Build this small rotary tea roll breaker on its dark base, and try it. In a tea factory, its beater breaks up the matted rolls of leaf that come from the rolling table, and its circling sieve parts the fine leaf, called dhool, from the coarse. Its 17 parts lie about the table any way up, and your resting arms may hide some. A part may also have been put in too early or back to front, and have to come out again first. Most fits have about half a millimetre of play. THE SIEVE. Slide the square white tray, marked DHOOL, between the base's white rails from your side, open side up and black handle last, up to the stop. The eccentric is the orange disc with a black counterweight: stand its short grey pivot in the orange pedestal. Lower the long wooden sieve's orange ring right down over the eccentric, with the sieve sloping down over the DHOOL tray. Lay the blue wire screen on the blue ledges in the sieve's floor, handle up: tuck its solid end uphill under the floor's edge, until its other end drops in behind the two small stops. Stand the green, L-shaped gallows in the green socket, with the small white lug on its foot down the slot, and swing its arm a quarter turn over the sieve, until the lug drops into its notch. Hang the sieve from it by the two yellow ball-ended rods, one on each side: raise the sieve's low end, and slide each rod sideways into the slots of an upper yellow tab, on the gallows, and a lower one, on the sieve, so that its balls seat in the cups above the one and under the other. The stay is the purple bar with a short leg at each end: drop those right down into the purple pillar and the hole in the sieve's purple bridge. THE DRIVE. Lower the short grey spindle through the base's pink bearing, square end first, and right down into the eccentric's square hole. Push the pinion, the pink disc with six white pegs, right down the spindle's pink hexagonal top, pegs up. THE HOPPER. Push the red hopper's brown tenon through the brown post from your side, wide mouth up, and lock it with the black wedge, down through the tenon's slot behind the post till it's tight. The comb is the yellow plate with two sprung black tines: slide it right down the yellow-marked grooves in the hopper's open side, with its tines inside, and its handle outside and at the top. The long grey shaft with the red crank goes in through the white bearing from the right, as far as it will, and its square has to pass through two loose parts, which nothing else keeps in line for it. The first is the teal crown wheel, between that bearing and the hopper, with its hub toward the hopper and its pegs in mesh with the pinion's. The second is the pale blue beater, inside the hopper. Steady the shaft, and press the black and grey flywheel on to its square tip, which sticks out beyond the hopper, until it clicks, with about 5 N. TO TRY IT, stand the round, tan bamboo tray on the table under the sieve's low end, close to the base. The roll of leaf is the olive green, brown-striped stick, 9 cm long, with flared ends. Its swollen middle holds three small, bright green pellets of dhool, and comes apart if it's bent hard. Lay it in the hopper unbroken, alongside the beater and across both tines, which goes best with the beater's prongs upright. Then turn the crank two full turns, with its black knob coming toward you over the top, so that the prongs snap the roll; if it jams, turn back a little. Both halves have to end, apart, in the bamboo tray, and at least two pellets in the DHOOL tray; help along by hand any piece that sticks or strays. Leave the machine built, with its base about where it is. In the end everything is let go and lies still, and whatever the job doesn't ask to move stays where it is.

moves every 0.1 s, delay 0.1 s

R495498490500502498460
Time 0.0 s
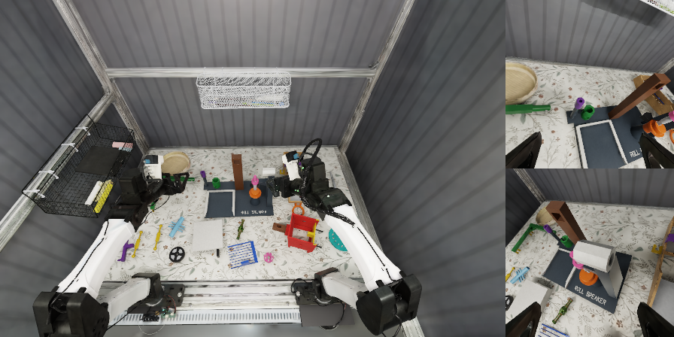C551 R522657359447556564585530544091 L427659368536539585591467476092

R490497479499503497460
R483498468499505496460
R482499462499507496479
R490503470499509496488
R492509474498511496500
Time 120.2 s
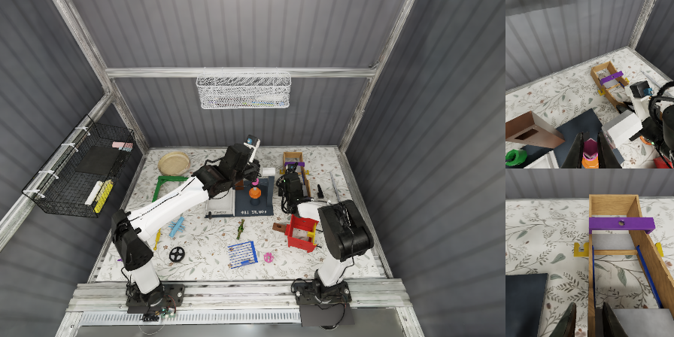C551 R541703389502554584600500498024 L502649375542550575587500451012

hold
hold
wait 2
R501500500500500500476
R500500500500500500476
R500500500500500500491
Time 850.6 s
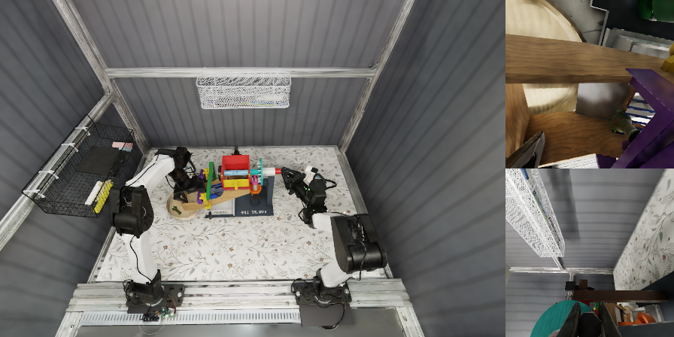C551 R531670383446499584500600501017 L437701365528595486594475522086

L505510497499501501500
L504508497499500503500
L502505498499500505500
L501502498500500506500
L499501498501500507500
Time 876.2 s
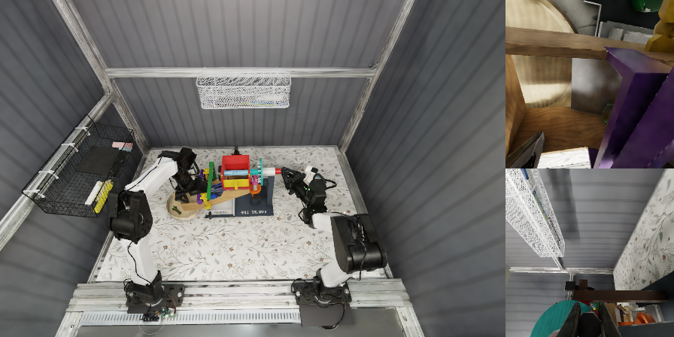C551 R531670383446499584500600501017 L439699363521597491597481518087

L492486511508502503500
L492487511508502503500
L492487511508502503500
L492488511508502503500
L493492510506502503500
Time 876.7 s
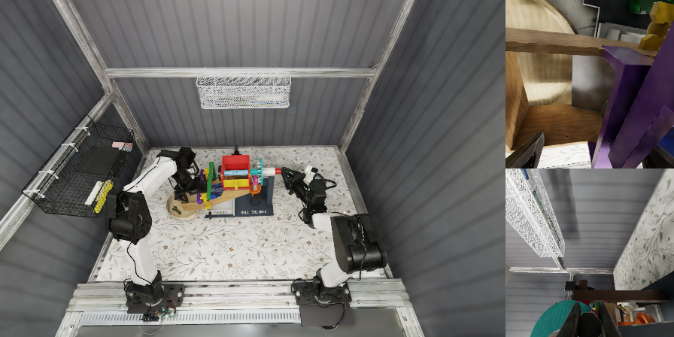C551 R531670383446499584500600501017 L439696363521598494597481516087

L495497508504501502500
L498502505
L499503503
L500503503
L500503502
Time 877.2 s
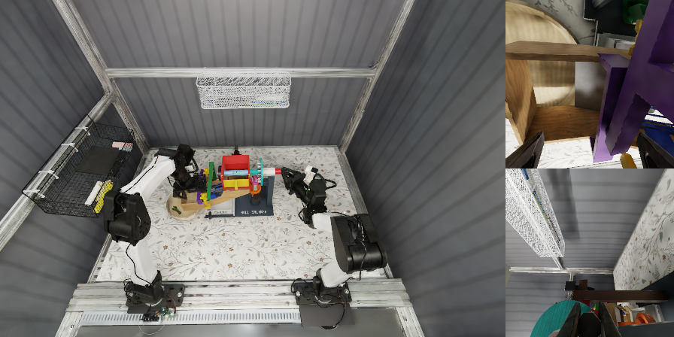C551 R531670383446499584500600501017 L438695365518598497597482514087

L500503502
L500503501
L500503500
L500503499
L500503499
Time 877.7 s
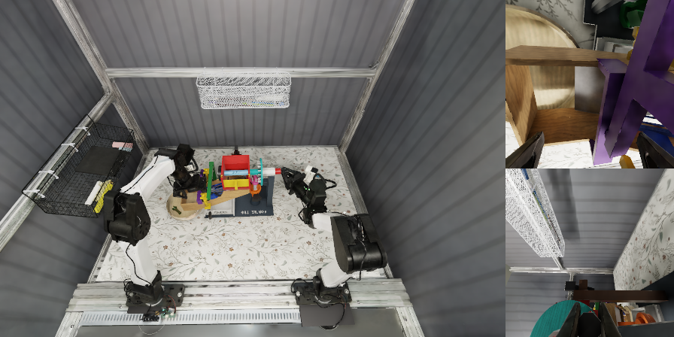C551 R531670383446499584500600501017 L438695366519598499597482514087

L500503498
L500503498
L500503498
L500502499
hold
L499495499500500497500
L498488499501499494500
L498484499501499490500
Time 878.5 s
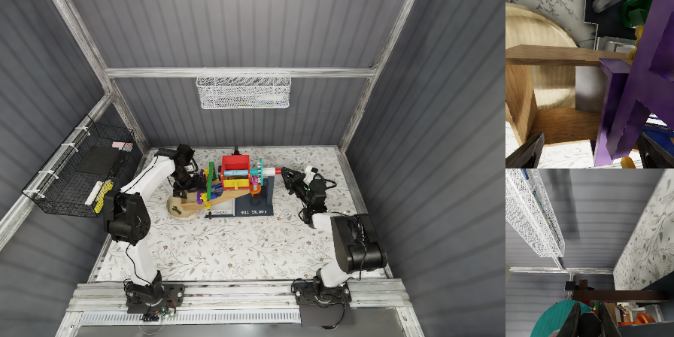C551 R531670383446499584500600501017 L437695365520598498597481515087

L499480498502499487500
L503481497502500484500
L506482497503500481500
L509486497502501480500
L510488499503501479500
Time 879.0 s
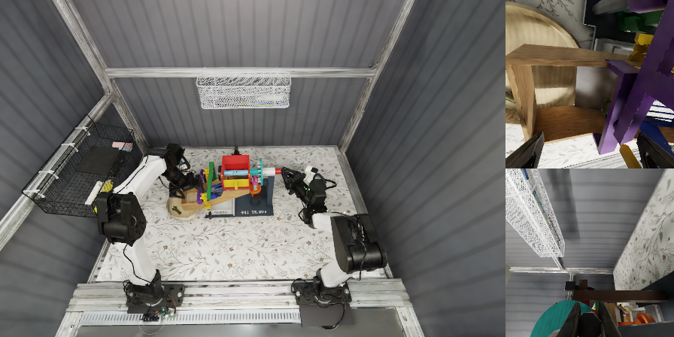C551 R531670383446499584500600501017 L435693365535594498592466519087

L512488502504501478500
L512488503505501478500
L512487504505501478500
L513486504506501478500
L513486505506501477500
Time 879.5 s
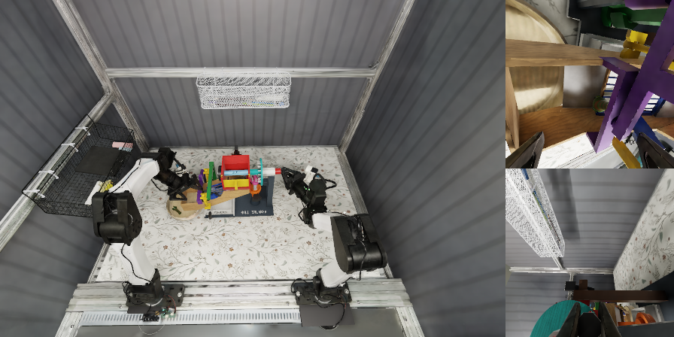C551 R531670383446499584500600501017 L436693366555584500582446522087

L513487504505501477500
L513486505505501477487
L513487505505501477487
L513490504504501477492
L513492504503501477500
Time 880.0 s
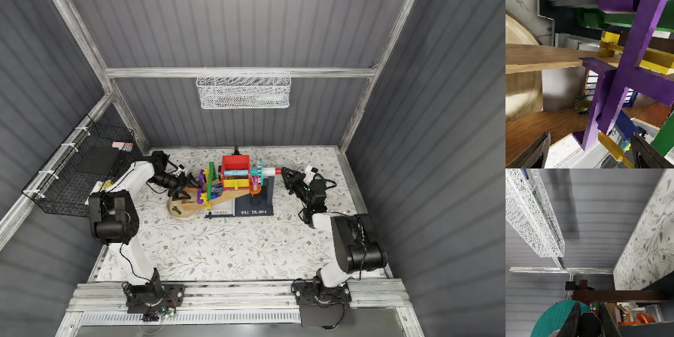C551 R531670383446499584500600501017 L438691367573569503567429521074

L512493504502501477500
L512494505502501478500
L511493504502500478500
L511492504503500478500
L509492504503500483500
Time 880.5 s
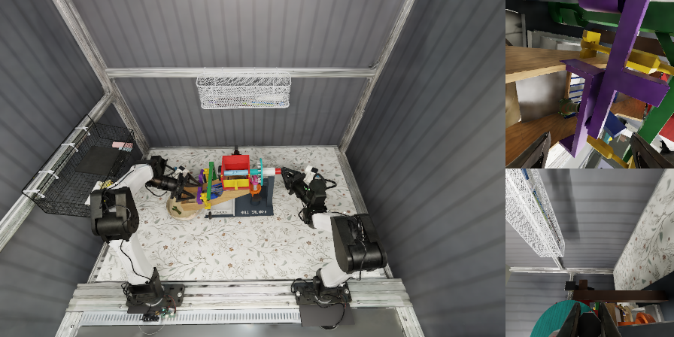C551 R531670383446499584500600501017 L440690367584553504551417521074

L507493504502501488500
L506494503502501492500
L505495502501501494500
L504495502501500494500
L504495502501500495500
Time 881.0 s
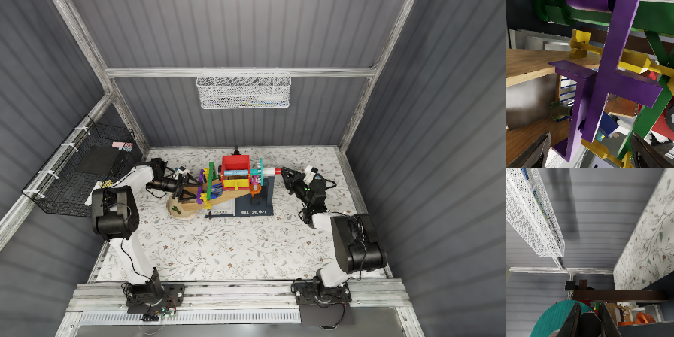C551 R531670383446499584500600501017 L441690368589546505544412520074

L503496502501500496500
L502498501
hold
hold
hold
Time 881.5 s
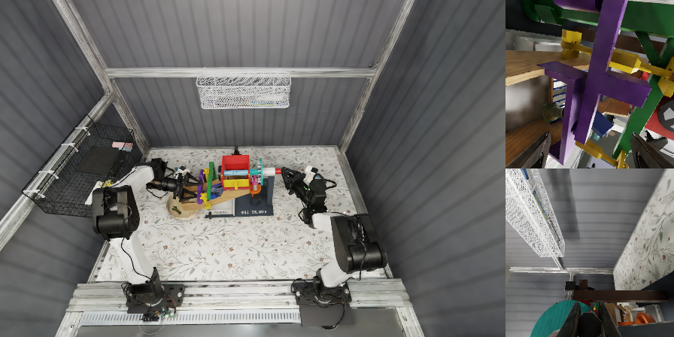C551 R531670383446499584500600501017 L442689368591542505540411520074

hold
hold
L502502500500500500491
L504504501500500500491
L506506501500500500495
L507507500
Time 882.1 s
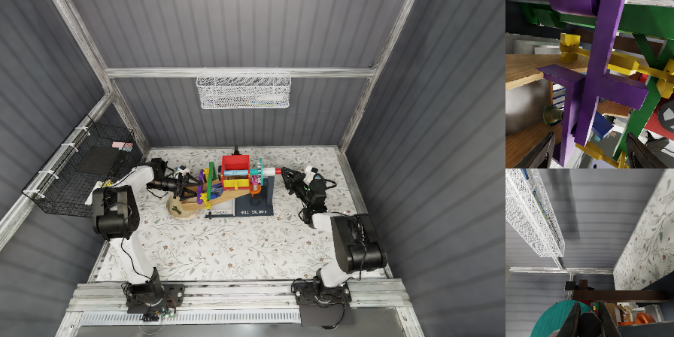C551 R531670383446499584500600501017 L442689369591542506540410518066

L509507500
L509506500
L509505501
L509504500
L509503500
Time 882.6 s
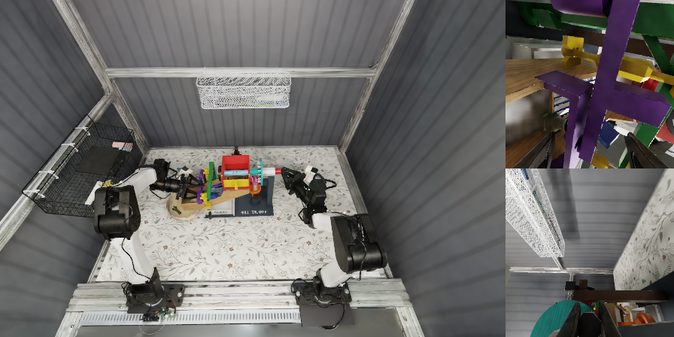C551 R531670383446499584500600501017 L445692369591542506541410517066

L508501500
L508500501
L508499501
L508499500
L509499500
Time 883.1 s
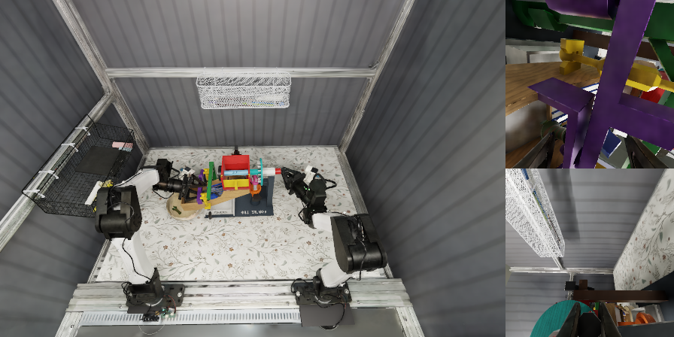C551 R531670383446499584500600501017 L446693370591542506540410518066

L508499499
L507498498
L507498498
L507498497
L507498497
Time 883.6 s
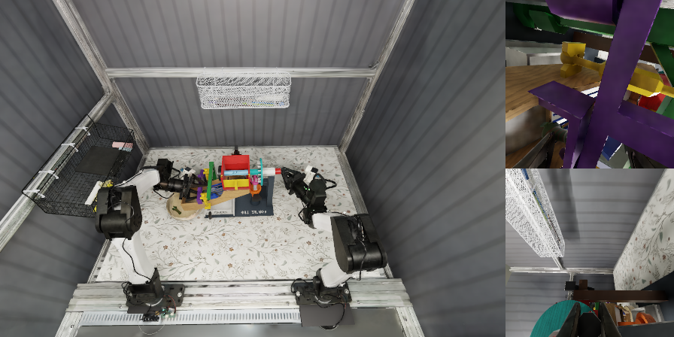C551 R531670383446499584500600501017 L447693370591542507540411520066

L506498497
L506497497
L506497497
L505497497
L505497498
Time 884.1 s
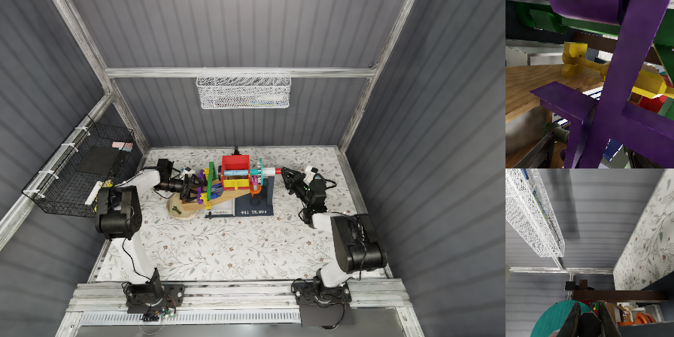C551 R531670383446499584500600501017 L447693370590542507540411520066

L504497498
L503499498
L502500499
hold
hold
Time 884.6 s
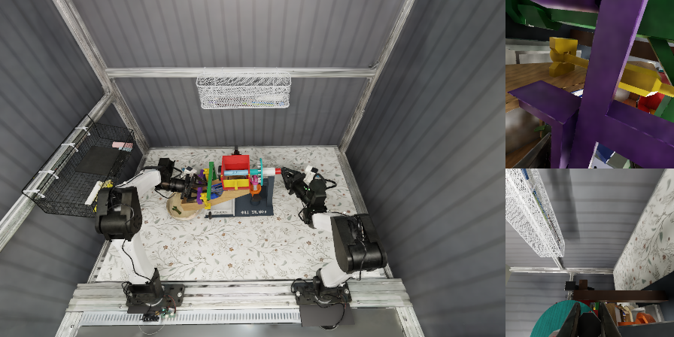C551 R531670383446499584500600501017 L450692369591542505540410518066

L493503502
L492503502
L493503502
L495505501
L498508500
L499508500
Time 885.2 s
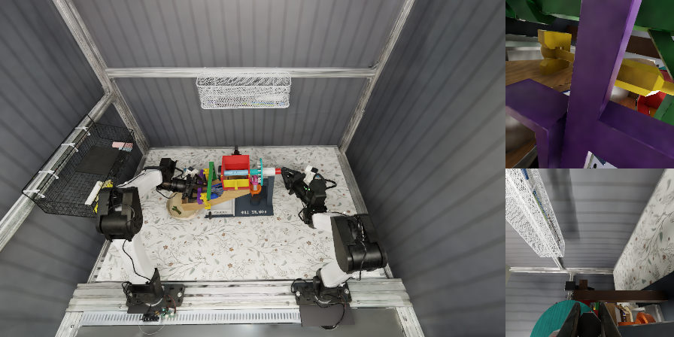C551 R531670383446499584500600501017 L450692369591541505540410519066

L497506501
L494503502
L493502502
L493502502
L495502502
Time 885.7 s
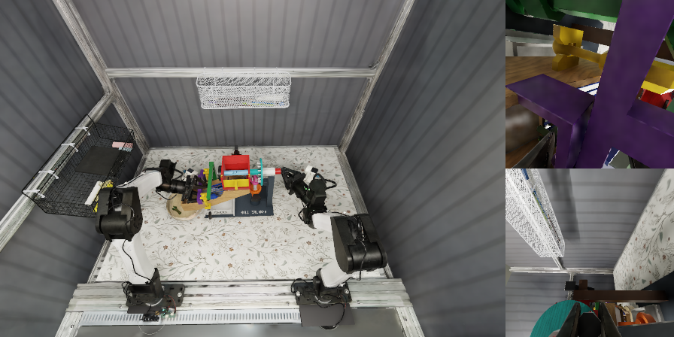C551 R531670383446499584500600501017 L449693368591541505540410520066

L496502502
L496502502
L496501503
L497502503
L498501503
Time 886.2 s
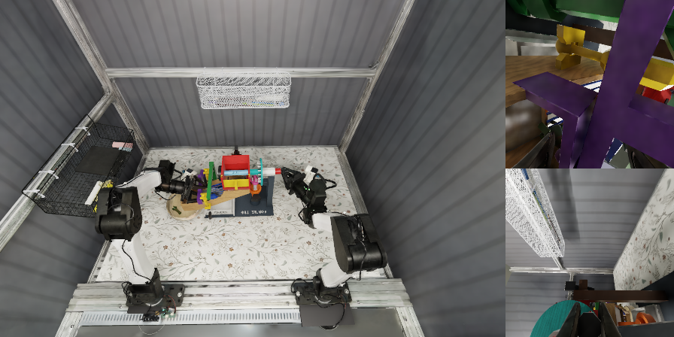C551 R531670383446499584500600501017 L449693368591541505540410520066

L499501503
L499500502
L499499502
hold
hold
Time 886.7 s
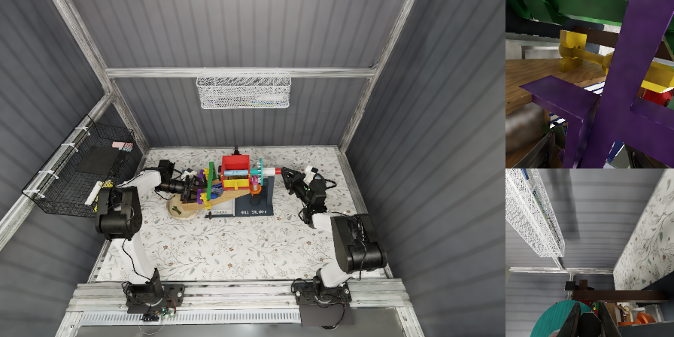C551 R531670383446499584500600501017 L448693369591542505540411519066

hold
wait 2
L495499499
L489497498
L485495497
L485495496
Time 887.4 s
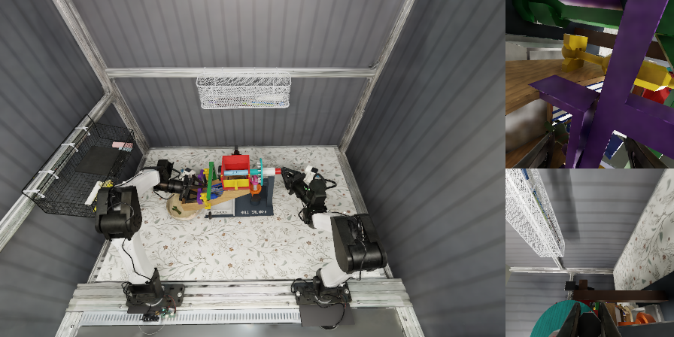C551 R531670383446499584500600501017 L446693369591542506540411519066

L489496495
L495498495
L496498495
L495497495
L493496496
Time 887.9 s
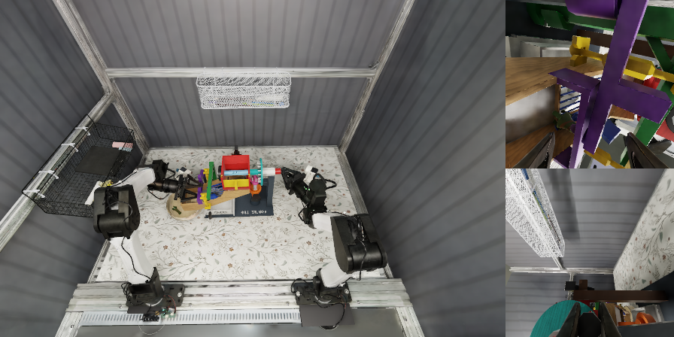C551 R531670383446499584500600501017 L442692369591542506540410519066

L492497497
L494498497
L497499496
L499499496
L500499497
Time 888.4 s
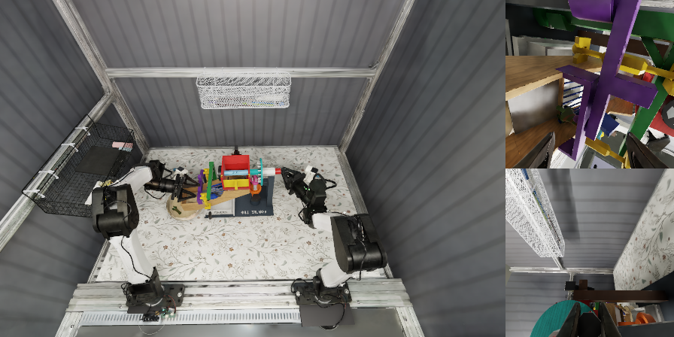C551 R531670383446499584500600501017 L439691368591542506540410518066

L500499498
hold
hold
hold
hold
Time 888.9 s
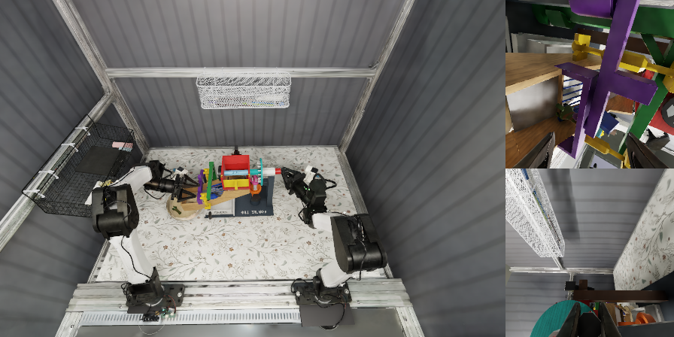C551 R531670383446499584500600501017 L439690368591542505540410519066

hold
hold
hold
L499498499504503502500
L497496498509507505500
L495494497513510507479
